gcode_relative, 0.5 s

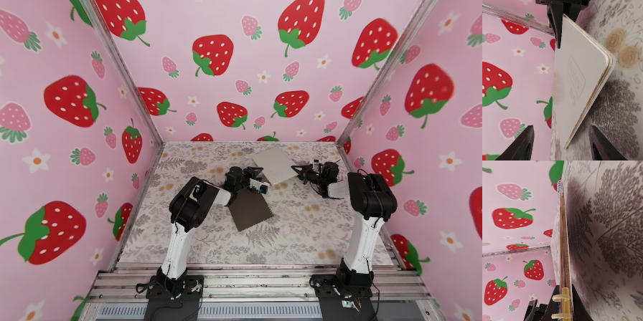R 506 -220 60, 68 70 -23, -17 -15 -97, 9. L 456 -36 77, 57 -79 -23, -36 1 -93, 56. Camera -51 64 799, 64 0 -77, -1 -100 0

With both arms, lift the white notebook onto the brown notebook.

T1 G91 G1 X-0.4 Y-0.1 Z-0.7 A0.0 B0.0 C0.0 S0.0
T2 G91 G1 X0.1 Y-0.2 Z-0.9 A-0.2 B0.3 C-0.3 S55.8
